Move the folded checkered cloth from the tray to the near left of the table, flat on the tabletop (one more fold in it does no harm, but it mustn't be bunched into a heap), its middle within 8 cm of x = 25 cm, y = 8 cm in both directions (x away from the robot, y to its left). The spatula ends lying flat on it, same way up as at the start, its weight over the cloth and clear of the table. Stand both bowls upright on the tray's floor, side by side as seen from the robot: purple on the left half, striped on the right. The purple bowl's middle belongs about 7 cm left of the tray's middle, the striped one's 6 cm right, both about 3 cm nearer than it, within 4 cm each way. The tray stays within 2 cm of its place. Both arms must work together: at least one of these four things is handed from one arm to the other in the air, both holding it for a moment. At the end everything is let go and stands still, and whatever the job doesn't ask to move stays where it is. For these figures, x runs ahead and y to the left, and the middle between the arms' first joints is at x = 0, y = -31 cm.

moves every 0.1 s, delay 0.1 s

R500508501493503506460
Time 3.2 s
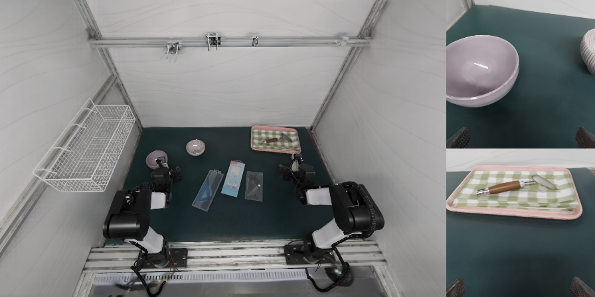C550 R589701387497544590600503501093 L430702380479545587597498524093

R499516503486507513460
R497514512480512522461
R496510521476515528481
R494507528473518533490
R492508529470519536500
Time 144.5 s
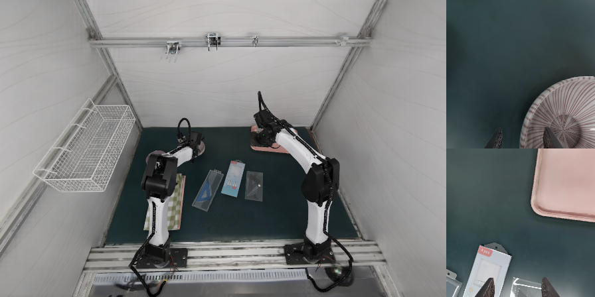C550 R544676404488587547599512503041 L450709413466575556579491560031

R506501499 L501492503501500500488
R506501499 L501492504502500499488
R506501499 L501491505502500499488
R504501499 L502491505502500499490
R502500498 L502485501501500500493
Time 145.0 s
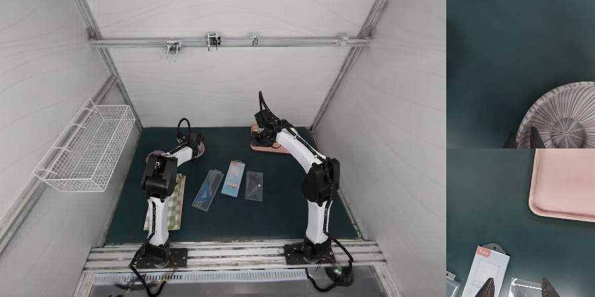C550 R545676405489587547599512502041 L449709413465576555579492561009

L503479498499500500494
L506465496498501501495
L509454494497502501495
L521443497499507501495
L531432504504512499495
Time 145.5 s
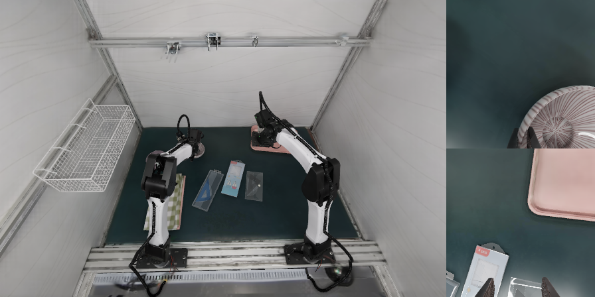C550 R545676404489588547599511502041 L449705411465579549580498560006

L557429509508522497504
L575431511510531495500
L588441509510536495500
L593450507509539495500
L593455506508539494500
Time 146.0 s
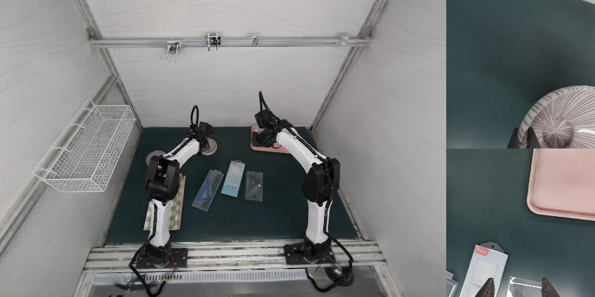C550 R545676404489588546599511502041 L474694412485580558596497529006

L593458506508539494500
L587468507508535494500
L583482506506531495500
L575493504505527495500
L570494505505523495500
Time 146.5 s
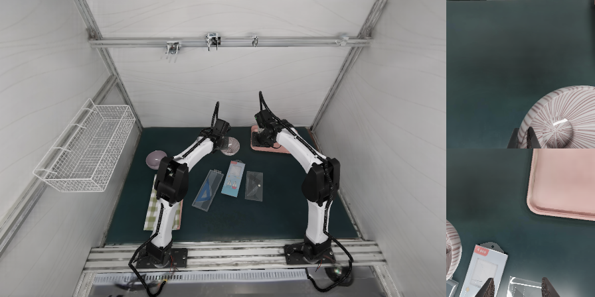C550 R545676404489588546599511502041 L504690412513579559599493487006

L557489505506517494500
L548484507508513493500
L533479507508508493500
L523475509508505493500
L519472511508503493500
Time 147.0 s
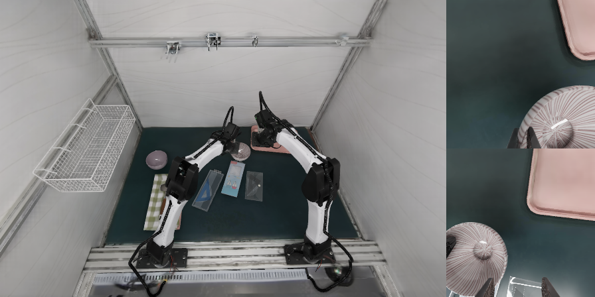C550 R545676404489588546599511502041 L515695411521581555596494473006

L518471512509502493500
L517472511508502493500
L516475509507501493500
L516475509507501493500
L516475509507501493500
L516475509507501493500
L516475509507501493500
L516475509507501493500
L516476508507501493500
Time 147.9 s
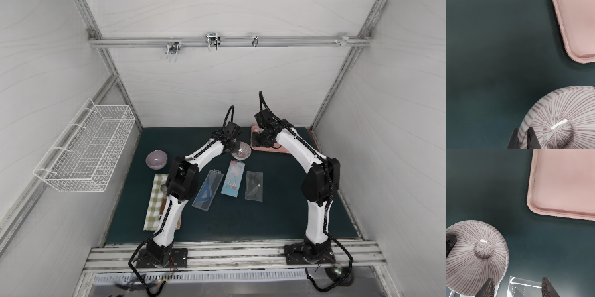C550 R545676404489588546599511502041 L516693412522580556596493472006

L514478507506501494500
L511484505505501495500
L508488503504501496500
L507489504503501496500
L507489503503500496500
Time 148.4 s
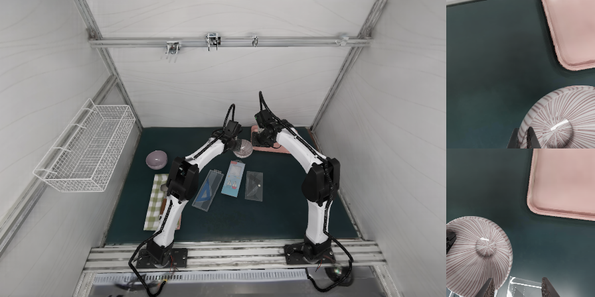C550 R545676404489588546599511502041 L518691413524577558595492471006

L506489503503500497500
L506490503503500497500
L506489503503500497500
L506489503503500497500
L506489503503500497500
L506490503503500497500
L506489503503500497500
L506490503503500497500
L506490503503500497500
L505491503503500497500
L505491503503500497500
L505491503503500497500
L505491503503500497500
L505491502503500497500
L504492502502500498500
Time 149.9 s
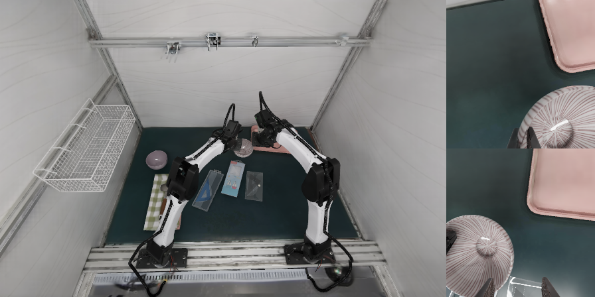C550 R545676404489588546599511502041 L519690414525576559595491471006

L504493501
L503493501
L503494501
L503495500
L503495500
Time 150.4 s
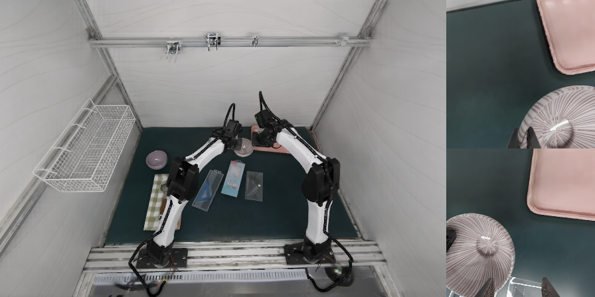C550 R545676404489588546599511502041 L519689414526576560595491470006

L502495500
L502495500
L502495500
R496503509508501501500 L502495500
R491505517516501502500 L502495500
R490520517516501502500 L502495501
R488531517515500501500 L502495501
R488533513508500500500 L501495501
R492531509503499499500 L501497501
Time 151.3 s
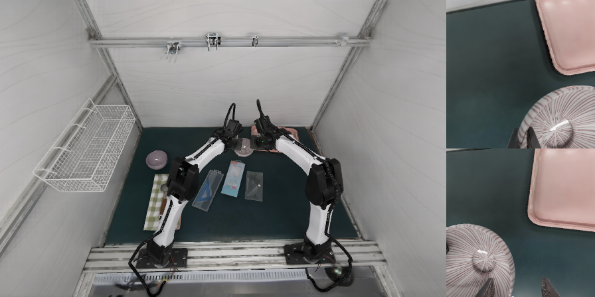C550 R544684407489582557599511503041 L520689414526576560595491470006

R494519508 L501498500
R497521505 L501498500
R498524501497500498500 L501498500
R499525499497500498500 L501498500
R499526499496500497500 L500498500
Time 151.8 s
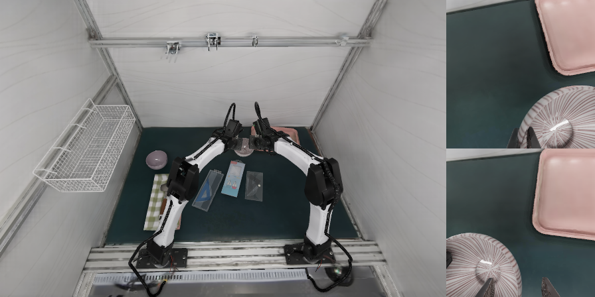C550 R543682410487578561599513504041 L520689414526576560595491470006

R499526499496500497500 L500497500
R499526498496500497500 L500498500
R499525498496500497500 L500498500
R499526498496500498500 L500498500
R498526498496499498500 L500497501
R498526498495499498500 L500498501
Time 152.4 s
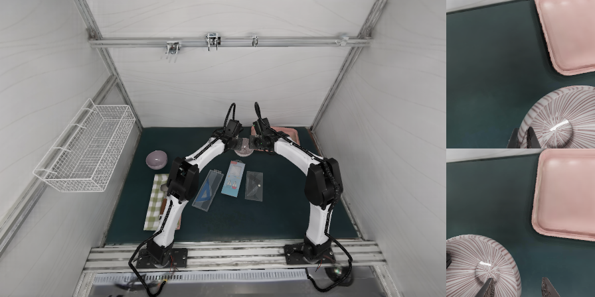C550 R543683410488578562599513503041 L520689414526576560595491470006

R498526497495499498500 L500498500
R498525497495499498500 L500498501
R500500500500500500500 L500498501
L500498500
L500498500
L500498501
R498507500 L500498501
R497514501 L500498501
R497522500499499500500 L500498500
R497531499498499499500 L500498501
R498535497496499499500 L500498500
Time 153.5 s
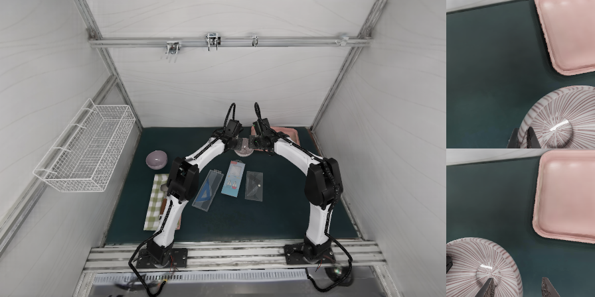C550 R543683411487577563599514503041 L520689414526576560595491470006

R498532497496499499500 L500498501
R497530498496499499500 L500498501
R498530497496499498500 L500498501
R498530496495499498500 L500497501
R498529496495499498500 L500498501
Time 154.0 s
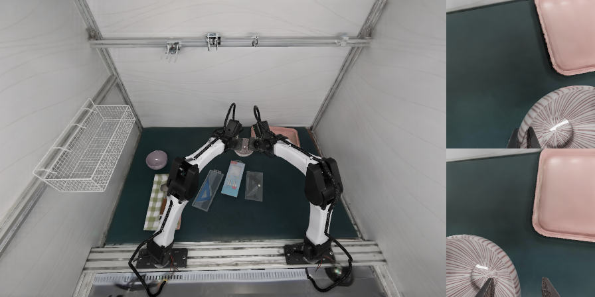C550 R543686410487577563599514503041 L520689414526576560595491470006

R498521496495499498500 L500498501
R498513496495499498500 L500498501
R498513496495499498500 L500498501
R498513497496499498500 L500498501
R498515497496499499500 L500498501
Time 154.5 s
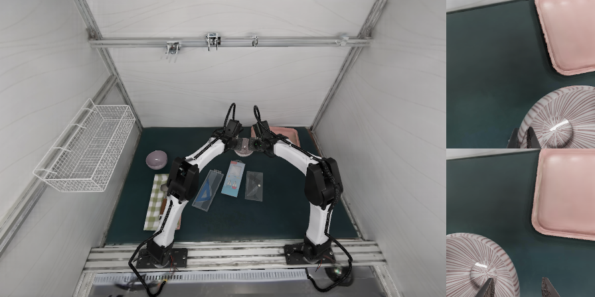C550 R543686410488577562599513503041 L520689414526576560595491470006

R498516497496499499500 L500498501
R498516497496499499500 L500498500
R498516497496499499500 L500498501
R497515497496499499500
R498515498496499499500
R498514498497499499500
R497512498
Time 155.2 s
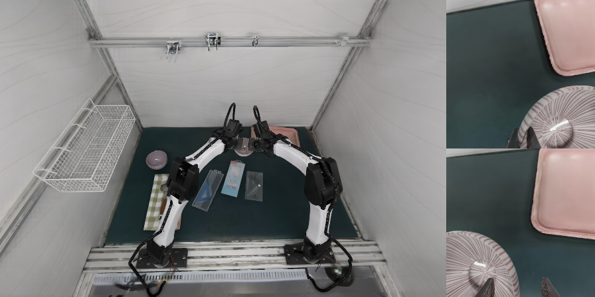C550 R543687410488578561599513503041 L520688414526575560595491470006

R497510499
R497510498
R497510498
R497510499
R497510499
R497510499
R497510499
R497510498
R497509498
R498507499
R498505499
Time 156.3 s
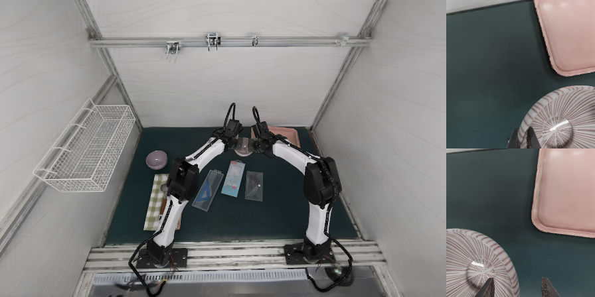C550 R543688410488579560599512503041 L520688414526575560595490470006

R499505499
R499505499
R499505499
R499505499
R499505499
R499505499
R499504499
R499503499
R500502499
R500502499
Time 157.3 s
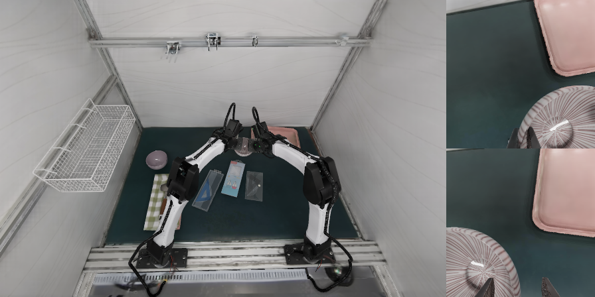C550 R542689409488579560599512504041 L520688414526575560595490470006

R500502499
hold
hold
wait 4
R500500501500500500494
R500500501500500500494
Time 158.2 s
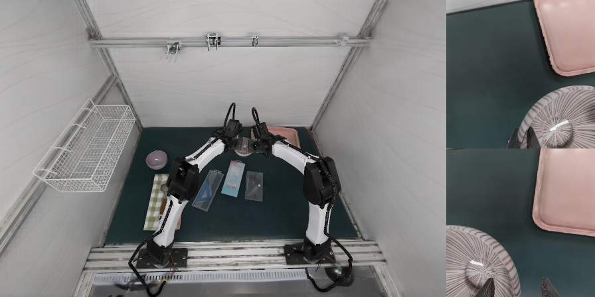C550 R542689409488580559599512504039 L520688414526575560595490470006

R500500501500500500488
R500500501500500500488
R500500501500500500488
R500499500500500500488
R500499500500500500488
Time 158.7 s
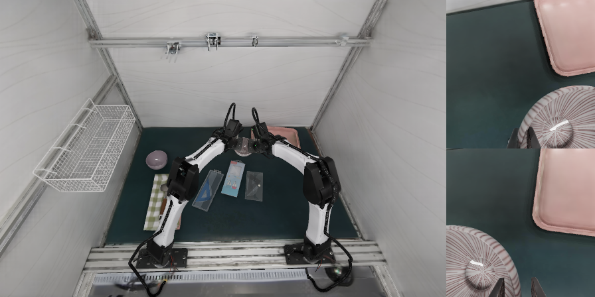C550 R542689409487579559599513504018 L520688414527575560595490470006

R502500500499501499490
R504500500499501499493
R504500500499501499493
R503499500499499499494
R500498499499498499495
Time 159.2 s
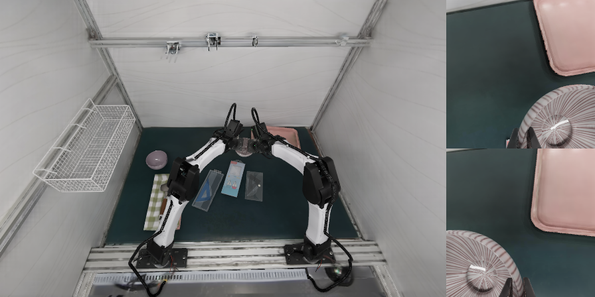C550 R543690410490579560599512501008 L521688414526575560595490471006

R499499498499497499495
R499499498499497499495
R499498498499497499504
R499498498499496500500
R499499498499496500500
R499498498499496500500
R499498498499496500500
R499499498499496500500
R499499498499496499500 L500500500500501500535
R499499498499496500500 L500500500500501500535
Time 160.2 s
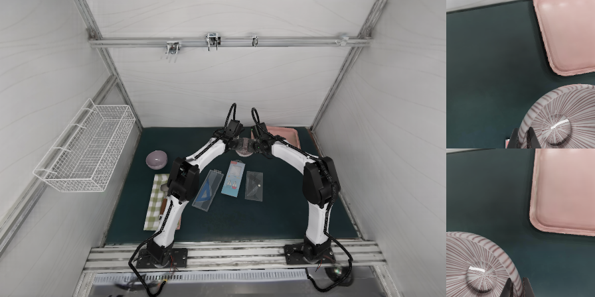C550 R543690410490579560599512502008 L521688414528575560595490469019

R499498499 L498501499500499500521
R500494501 L496505496498497501500
R501493502 L495507495497496502500
R501493502 L493509494497496503500
R501493502 L493509495497495503500
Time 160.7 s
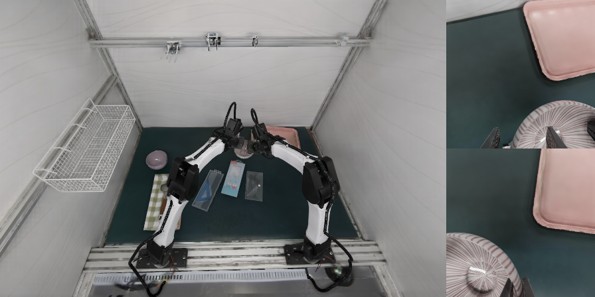C550 R542691409488581558599511505007 L523686415532573561593488466040

R501493502 L493509495497495503500
R502493502 L489498489496495503500
R502493502 L485487483496494503500
R501493502 L472472475497491503500
R501492503 L461461469498488503500
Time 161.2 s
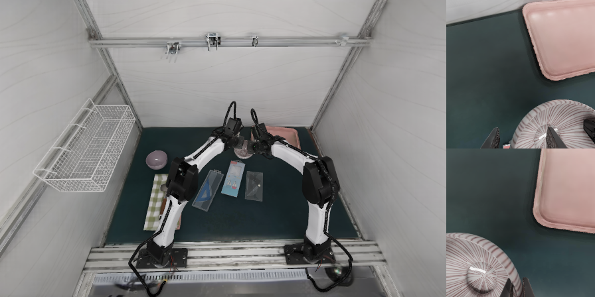C550 R542692408488581558599511505007 L522681414532571562593488465040

R512493506501503501500 L440476468497482504500
R522495509499505501500 L423497472497476506500
R539496515498509501500 L410521474494472508500
R554497521497512501500 L407530476493470509500
R562494526498515501500 L409527476495470508500
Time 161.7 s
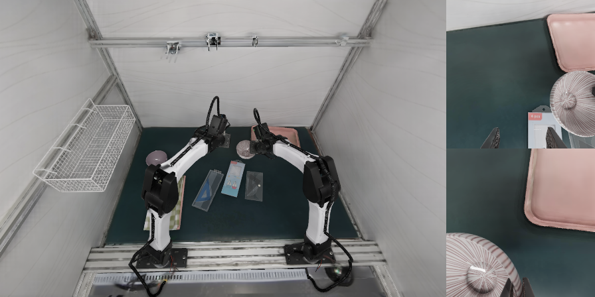C550 R550694410492583555599511498007 L497671402519572567598491482040

R563490528498515501500 L410521475496469507500
R560489526498514502500 L410519475498467505500
R559490525498514502500 L410519476498466504500
R561493523497514502500 L409525476498463503500
R561495521496514501500 L410529477498461502500
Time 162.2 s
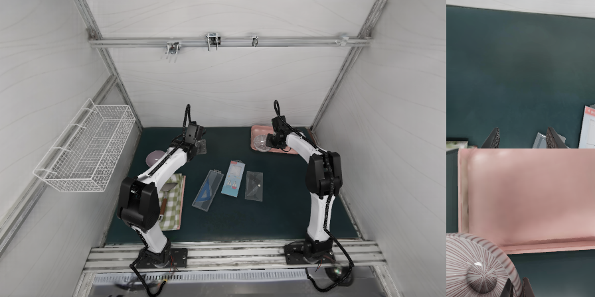C550 R576695422503586551597510478007 L464674395494572569599494514040

R561497520495514501500 L410533477498457500500
R561497518495514501500 L411535477498455499500
R561494519496514502500 L412536476499454498500
R561491519497514502500 L413536475499453498500
R552494521501512502500 L419536474499455498500
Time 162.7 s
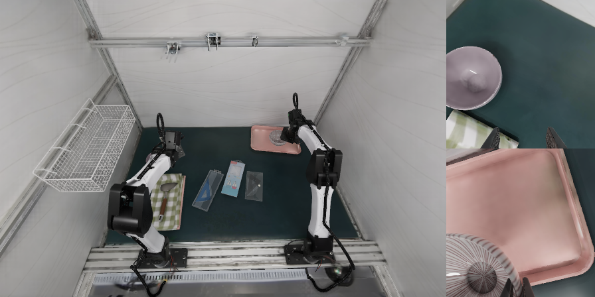C550 R600696433511588546592509461007 L431682390467572560581489558040

R542499521504510501500 L426536475498458498500
R525513515503507501500 L442539476494466499500
R514522514504505501500 L456539476492474500500
R507521510504503501500 L475531479492482501500
R505517508504503501500 L486523481493487502500
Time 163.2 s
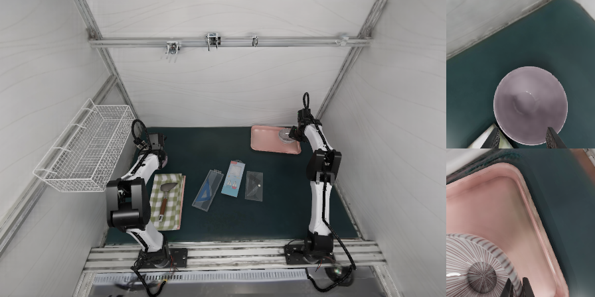C550 R611704438514588544588509454007 L411688387452573549557484581040

R504512506503502501500 L492520483493490503500
R504510505503502501500 L493520483493491503500
R504506503502502501500 L493521483492491503500
R504505501 L493521483492491503500
R503505498 L493521482492491503500
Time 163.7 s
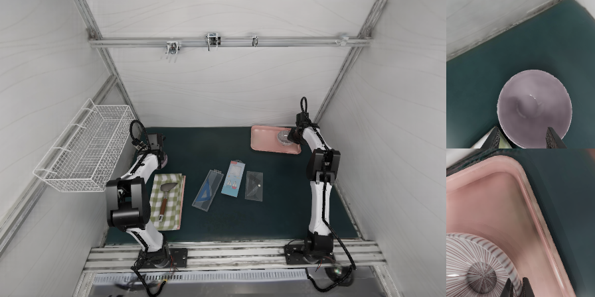C550 R611708439514587546588510454007 L410688387451573549556483581040

R504505498 L493521482492491503500
R504505498 L493521483492492503500
R504505498 L493521483492492503500
R504505498 L493521483492492503500
R504505498 L493521482492492503500
R504505498 L493521482492492503500
R504505498 L494520483492493503500
R504505498 L495520483492493503500
R503505498 L495520483492493502500
